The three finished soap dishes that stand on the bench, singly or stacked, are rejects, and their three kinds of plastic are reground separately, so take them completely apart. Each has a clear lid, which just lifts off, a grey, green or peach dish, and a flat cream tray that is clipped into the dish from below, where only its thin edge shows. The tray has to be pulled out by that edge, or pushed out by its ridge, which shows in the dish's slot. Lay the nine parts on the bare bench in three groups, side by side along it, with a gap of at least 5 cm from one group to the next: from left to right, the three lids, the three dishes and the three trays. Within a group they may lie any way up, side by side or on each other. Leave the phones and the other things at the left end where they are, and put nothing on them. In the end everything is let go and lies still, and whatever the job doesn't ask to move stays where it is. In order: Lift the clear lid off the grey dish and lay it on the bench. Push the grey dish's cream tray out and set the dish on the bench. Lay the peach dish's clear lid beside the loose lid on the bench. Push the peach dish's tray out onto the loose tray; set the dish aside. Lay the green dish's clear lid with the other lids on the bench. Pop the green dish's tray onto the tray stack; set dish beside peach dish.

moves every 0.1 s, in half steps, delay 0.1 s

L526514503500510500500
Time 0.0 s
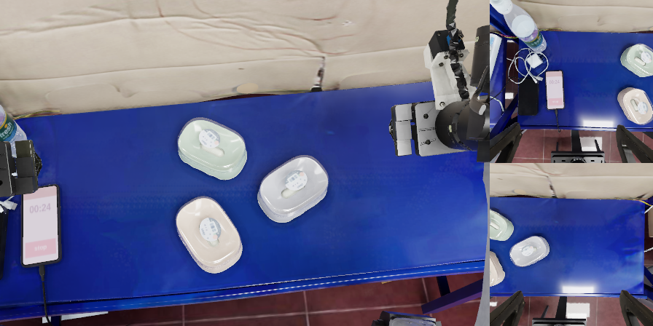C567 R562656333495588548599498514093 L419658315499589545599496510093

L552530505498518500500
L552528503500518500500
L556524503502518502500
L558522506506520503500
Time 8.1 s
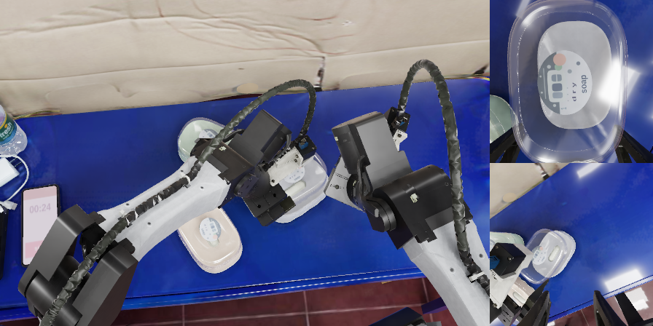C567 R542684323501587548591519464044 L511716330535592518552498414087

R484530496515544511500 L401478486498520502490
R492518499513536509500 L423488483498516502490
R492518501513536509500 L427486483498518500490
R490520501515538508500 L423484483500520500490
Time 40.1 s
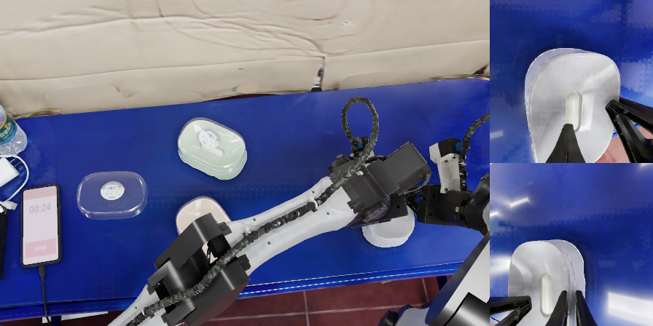C567 R574721330456579544589545509011 L562722323539590519591459509000

L523532512
R496498498500500504504 L519532510
R496500498 L510524505
L504510502
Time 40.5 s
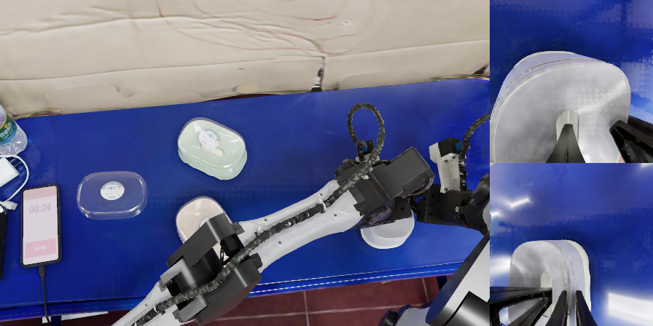C567 R574721330456578544589545510011 L566727324541589520590457508000

R498500498500500500490 L498506500
L498506500
R498500498500500500504 L486482495
L477458490
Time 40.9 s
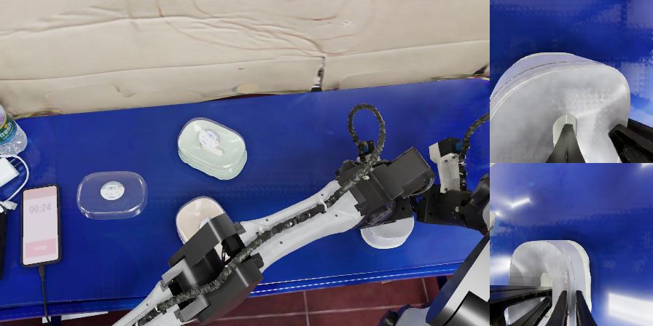C567 R574721330456578544589545510011 L566728324541589520590457508000

L463434484
R498500498500500500490 L452410479
L452398481
R502498502500500500504 L440404476502494504524
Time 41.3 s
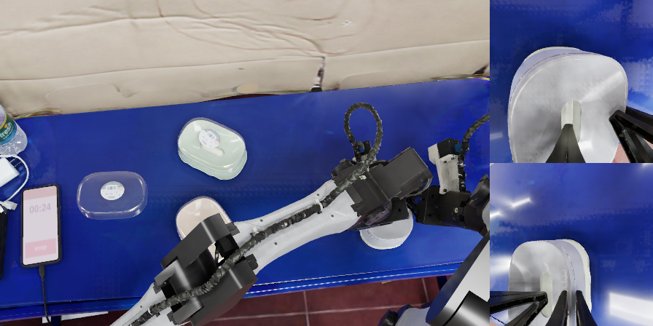C567 R574721329455578544588546509011 L563723322539590519591459509000

L425422469503490508524
L411442461505484515516
R500482502500500500490 L403454462506480517525
R500468504 L407460463508476517525
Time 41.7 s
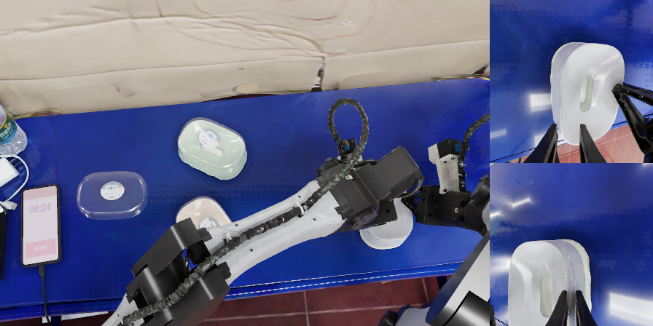C567 R574721329455578543588546509011 L551714318533592523592464513035

R499454506500500498504 L403464460508474517513
R501456508 L424468475507478513500
R480462518 L422470474507478513525
R459472528500500500490 L416472474507476515525
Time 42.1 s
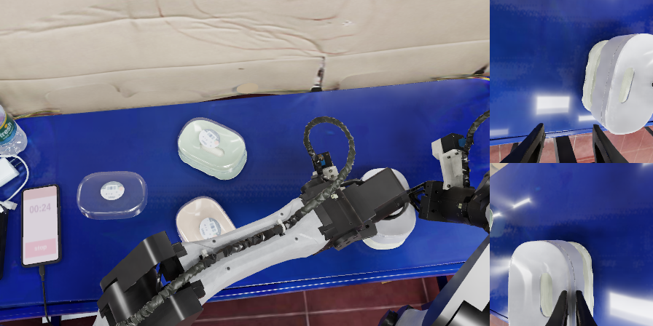C567 R573717330455578544588546509011 L541713313524593527593470520054

R448474539 L399474464506474519513
R468478535500504496504 L421472470507480515500
R472480543503508494500 L417470470507480515521
R467482553505508492500 L411474469506478517521
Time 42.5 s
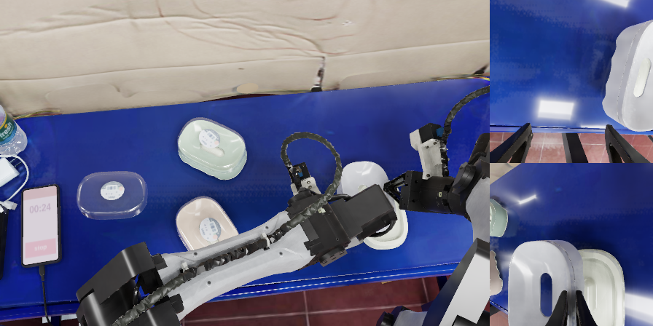C567 R563715333451578540587549510011 L531711308514594532593476529082

R454482564505506490490 L393478462504476522511
R470482557507508491490 L411478469504480518500
R472482562507510491504 L409478467504480518500
R467484567507512493500 L403480464502478520500
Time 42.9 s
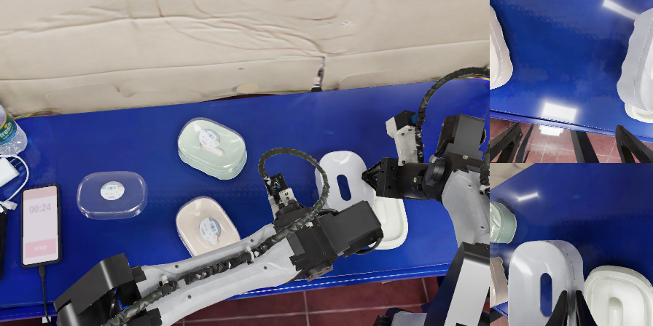C567 R554714338451578539587549511011 L521710304504594534591483536092

R453486574507510493500 L390480457502476524500
R470490561507508493490 L411480467502480518500
R472490564507510493490 L408484471502482518500
R465488569507510491504 L404488473502482520500
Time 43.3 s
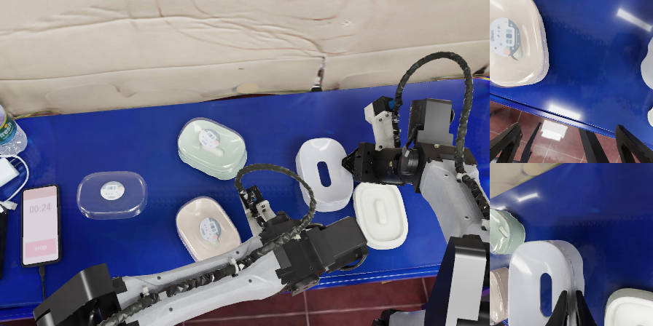C567 R546713344451578538587549511011 L511709299494594535589489545092

R454486576509510491500 L398492470500480522500
R446488577509508493500 L403502481500484520500
R454490576511512493490 L414512494500486516500
R463490571511512493490 L426516501501490514500
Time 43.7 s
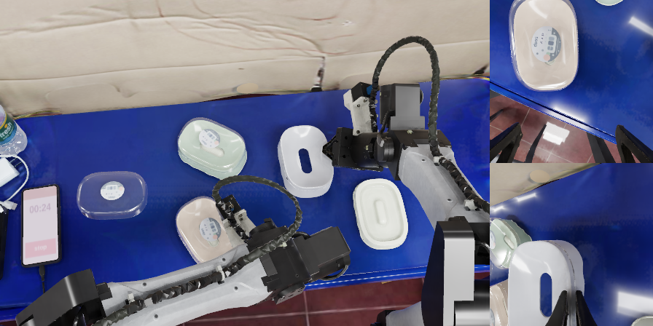C567 R536713351452579538587548510011 L501711296484593534586496551092

R474500562511510493504 L445514511501492508500
R482506557511510493500 L460510514504496504500
R489510551511508495500 L468506515
R491508547511508495490 L471504511
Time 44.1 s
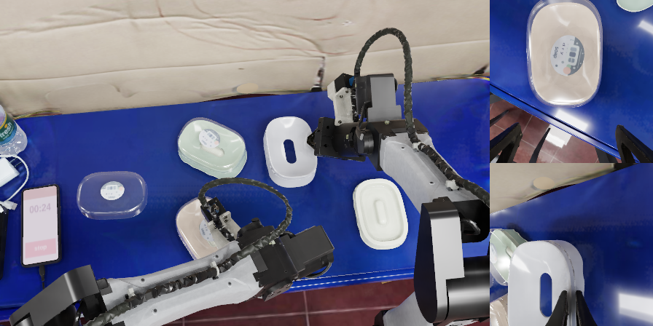C567 R530716356453580538588547509011 L495715297480592532584500554092

R496504544513506495490 L475498508
R500502540515506493504 L476494504
R503502536515504493500 L476490500
R505506533513504493500 L474490499
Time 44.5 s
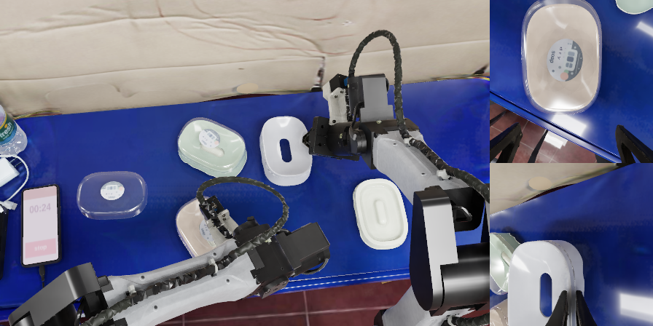C567 R529718358453580538588548508011 L495717299481592533584498554092

R505514527511504495490 L474490497
R506514523509504495490 L472490497
R506510519509504495504 L472490497
R506506519509504495500 L472490497
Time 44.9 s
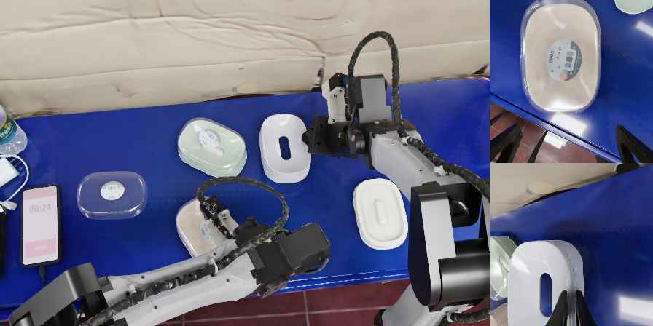C567 R529719359453579540588547508010 L495717299481592533584498554092

R506504519509504493500 L472490497
R506504517507504493490 L472490497
R506504517507504493490 L478490498
R507504515507504495504 L484492498
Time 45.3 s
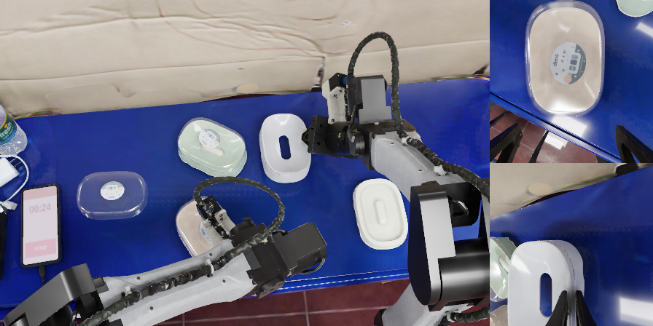C567 R529719359454579540588547509010 L493716299480592534584498554092

R507504515507504495500 L488496497
R507504515507504495500 L488500497
R507504515507504495490 L490500495
R506504517507504495490 L490500495
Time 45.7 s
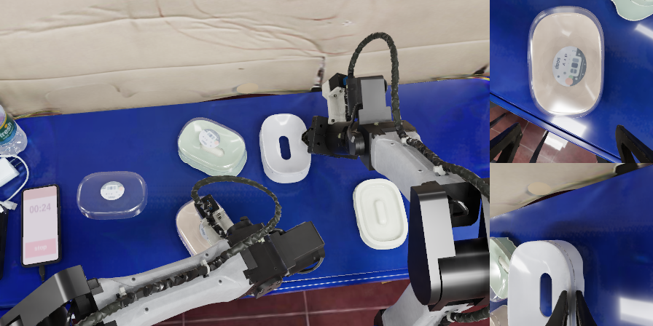C567 R529719359454579541588547508010 L493715299480592534584498554092

R505504515505502494504 L490500495
R505504513505502494500 L490500495
R505502513505502494500 L490500495
R505502513505502494490 L492500497
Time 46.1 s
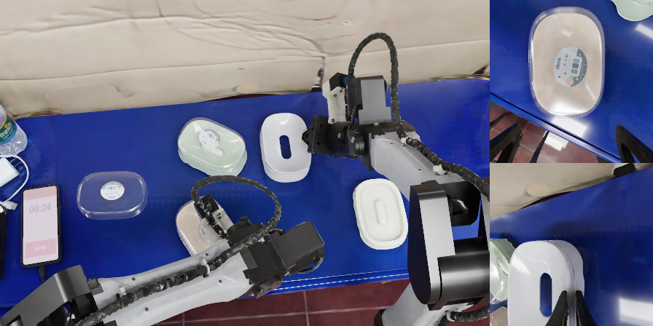C567 R529720360454579541588547508010 L492715299480592534584498554092

R505500513505502494490 L494500497
R503500510505502494504 L496500498
R503500510504502496500
R503500510504502496500
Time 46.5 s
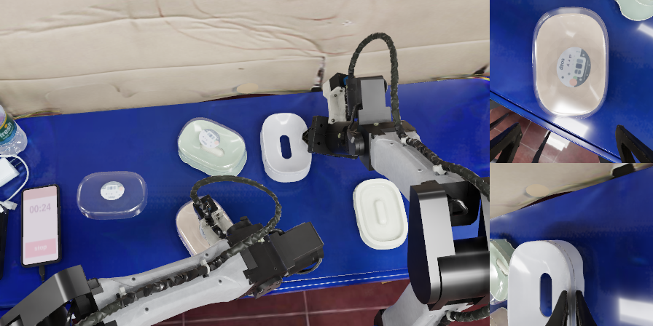C567 R529720360455579541588546508010 L492716299479592534584500554092

R503500510504502496490
R503500510504502496490
R503500510504502496504
R503500510504502496500
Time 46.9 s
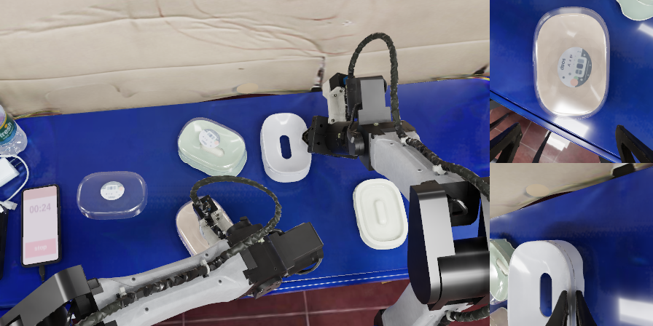C567 R529720360455579541588546508010 L492716298479592534584500554092

R503500510
R503500508
R501502506502500498490
R502500504
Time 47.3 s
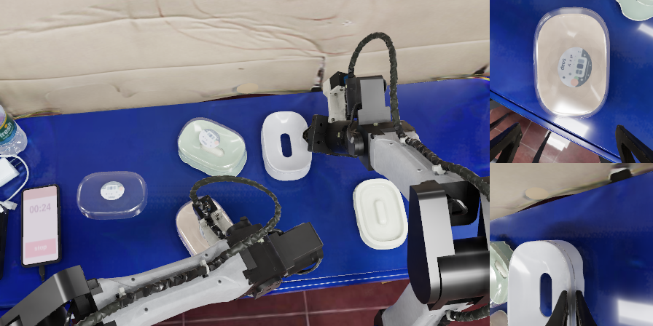C567 R529720361456579543589545508010 L491715298479592534584500554092

R500500504502500498504
hold
L499512506
L499524510
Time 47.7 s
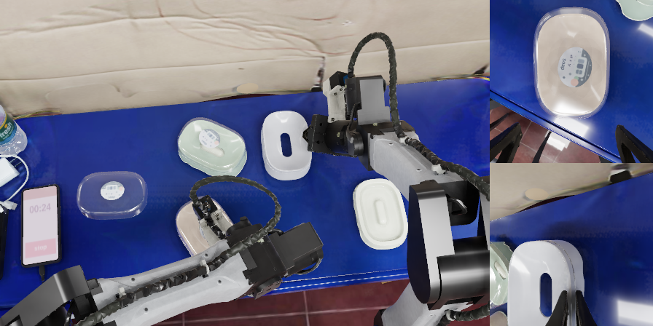C567 R529720361456579543589545508010 L491716298479592534584500554092

R502514502 L498534516
R502526502 L502540522
R500534500498500500490 L503542526
R500534498498500500504 L501546528
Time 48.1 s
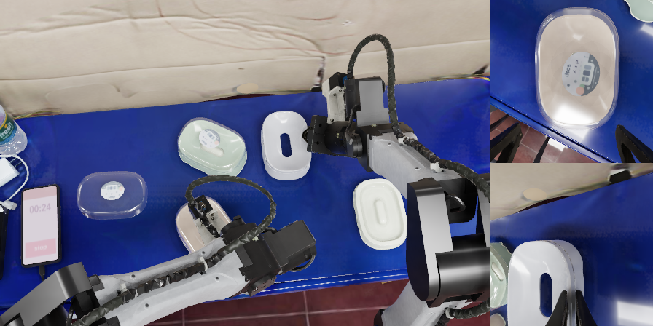C567 R529722361456579543589545508010 L489719300478592533584501555092

R500518502 L503542526
R500506502 L506538523
R500502502502500500526 L507530515
R502502500500500500526 L509524511
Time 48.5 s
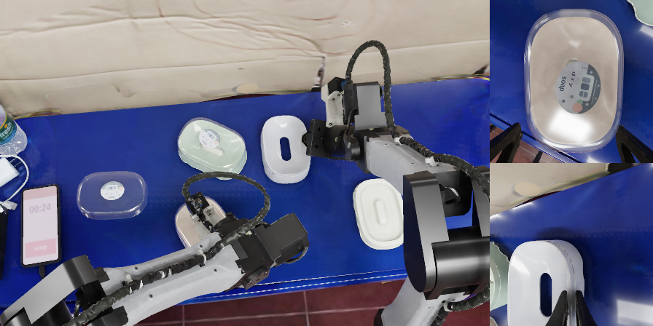C567 R529725361456579543589545508019 L488723303478592533584500555092

R502504498500500500516 L509518509
R502504496 L509516507
R502504496 L507516507
R502504496 L507516507
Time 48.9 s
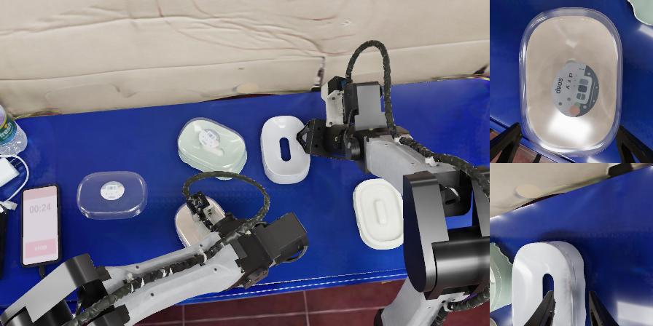C567 R529725362456579544589545509035 L488723303479592534584499554092

R502504496 L507516507500500500478
R502504496 L507516507500500500478
R502504496 L505516507498500500486
R502504496 L506516505498500500487
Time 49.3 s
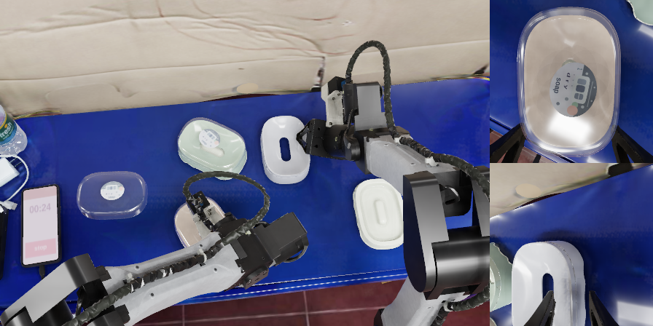C567 R529725361456579544589545509035 L488723303479592534584499554084

L506516505498500500487
R505478494 L508516505
R507454493 L508516503
R493432465500492500507 L508492503
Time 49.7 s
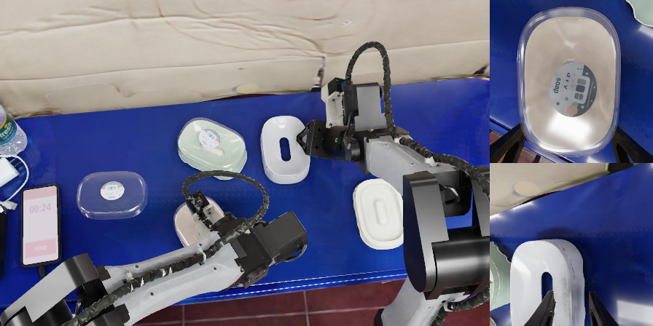C567 R529725361456579543589545508035 L488723303479592534584499554084

R477410444504484500507 L508466503
R463418430506478501505 L492456503500492500490
R452448415502472500500 L478450504500484498490
R449482405494470499500 L460454500500476498490
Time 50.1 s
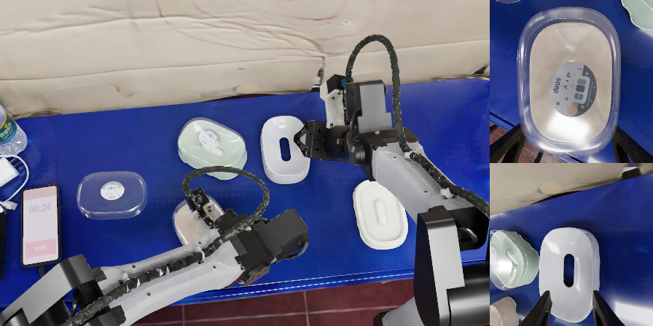C567 R527714354454578543589544515042 L487720303478592533583500555084

R465496428492478499500 L468466501500480498490
R466488432496480502500 L466482499500476498490
R463478430500478502500 L460494498500472498490
R452474417502474502500 L448500497500466498490
